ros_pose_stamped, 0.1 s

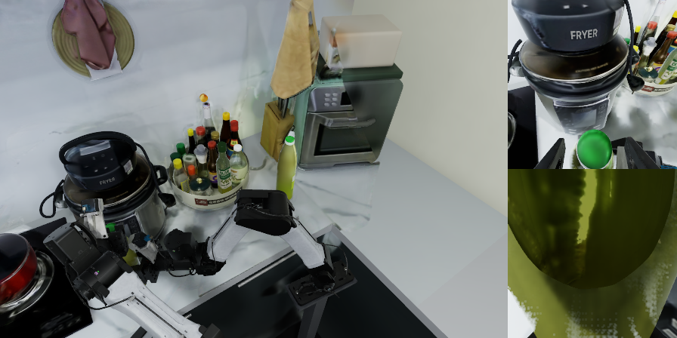R 247 259 128, 47 87 -14, 88 -48 -4, 58. L 241 262 293, 88 -25 -41, -27 -96 1, 55. Camera -370 167 973, 65 -32 -68, -44 -90 0
right_pose: {position: {x: 0.2471, y: 0.2589, z: 0.1279}, orientation: {x: -0.657, y: -0.375, z: -0.553, w: 0.349}}
right_gripper: {position: 0.0584}
left_pose: {position: {x: 0.2407, y: 0.2615, z: 0.2929}, orientation: {x: 0.833, y: -0.109, z: 0.537, w: 0.079}}
left_gripper: {position: 0.0552}

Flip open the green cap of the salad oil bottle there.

right_pose: {position: {x: 0.2464, y: 0.2601, z: 0.1260}, orientation: {x: -0.659, y: -0.378, z: -0.549, w: 0.348}}
right_gripper: {position: 0.0180}
left_pose: {position: {x: 0.2448, y: 0.2634, z: 0.2886}, orientation: {x: 0.830, y: -0.110, z: 0.543, w: 0.073}}
left_gripper: {position: 0.0546}
